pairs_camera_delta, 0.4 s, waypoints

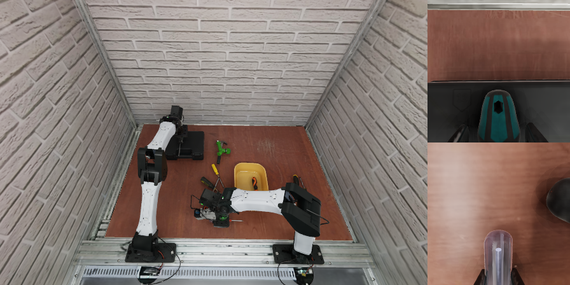R 21 355 834, -13 63 77, 1 -77 63, 20. L -195 -53 1079, -1 15 99, 100 0 1, 46. Camera 891, 1 -63 -77

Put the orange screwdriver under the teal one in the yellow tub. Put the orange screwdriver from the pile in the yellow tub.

R: position x=+1 y=-14 z=-15 rotation rx=-0.1 ry=+1.4 rz=+0.9 grip=+14 | L: position x=-5 y=-29 z=-43 rotation rx=+2.8 ry=+0.5 rz=-0.9 grip=+1
